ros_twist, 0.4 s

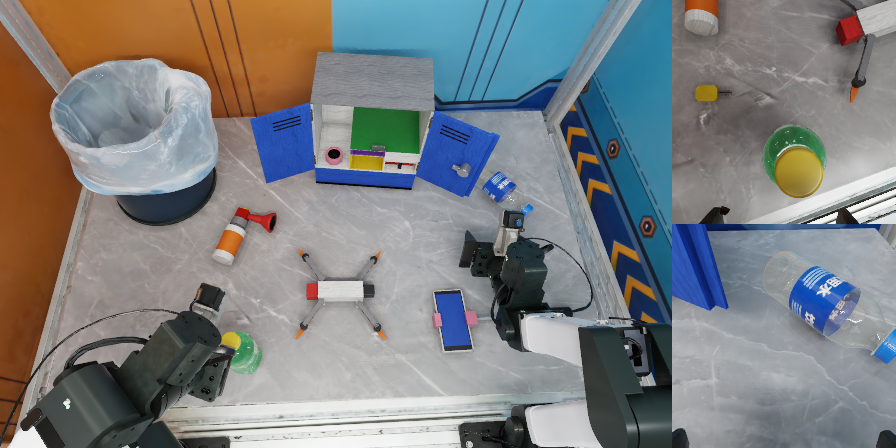R 375 -322 64, 89 -12 -45, -12 -99 2, 93. L 151 198 191, 47 -17 -86, -37 -93 -2, 56. Camera 2 18 860, 47 -3 -88, -5 -100 0

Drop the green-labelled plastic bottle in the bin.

right_twist: {linear: {x: 0.000, y: 0.000, z: 0.000}, angular: {x: 0.00, y: 0.00, z: 0.00}}
right_gripper: {position: 0.093}
left_twist: {linear: {x: 0.021, y: -0.010, z: -0.038}, angular: {x: 0.00, y: 0.01, z: 0.01}}
left_gripper: {position: 0.055}
